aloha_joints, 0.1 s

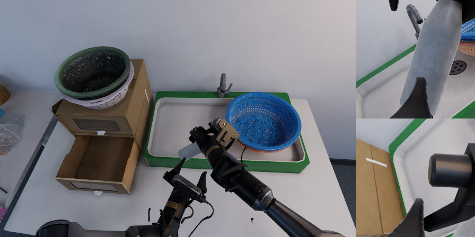R joints 47 88 -85 -38 42 101, 376 -13 290, 78 25 -57, -24 -72 -65, 67. L joints -74 86 -40 -66 -59 72, 286 19 234, 94 -32 -11, -33 -83 -45, 75. Camera -6 -2 889, 60 11 -79, 9 -99 -6
[-1.289, 1.493, -0.701, -1.151, -1.034, 1.260, 0.75, 0.814, 1.533, -1.486, -0.658, 0.735, 1.761, 0.67]

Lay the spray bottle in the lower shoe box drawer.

[-1.278, 1.447, -0.669, -1.172, -1.031, 1.383, 0.75, 0.814, 1.533, -1.485, -0.658, 0.735, 1.761, 0.66]
